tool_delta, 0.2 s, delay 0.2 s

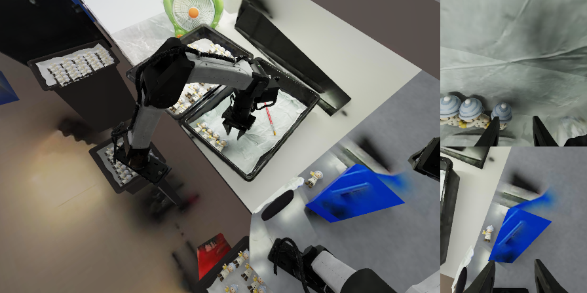R 424 401 154, 24 89 40, 85 1 -53, 43. L 52 661 366, -15 95 -27, 88 0 -48, 36. Camera 715, 0 90 43, 100 0 0

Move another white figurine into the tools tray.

R500500500500500500499 L488486504501536517501
